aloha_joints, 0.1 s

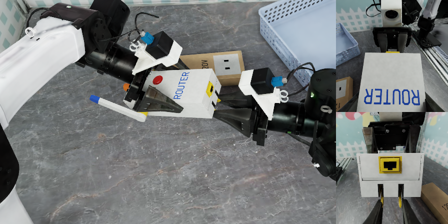R joints 25 89 32 45 -52 -8, 290 -31 185, 24 96 -13, 97 -24 -1, 27. L joints -18 108 89 -63 65 82, 310 46 214, -22 -88 -41, -97 24 0, 72. Camera -1 5 713, 47 11 -88, 6 -99 -9
[-0.322, 1.891, 1.551, -1.101, 1.135, 1.433, 0.78, 0.429, 1.556, 0.567, 0.788, -0.899, -0.144, 0.29]

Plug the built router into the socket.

[-0.324, 1.890, 1.549, -1.093, 1.133, 1.431, 0.34, 0.437, 1.585, 0.544, 0.881, -0.896, -0.114, 0.26]
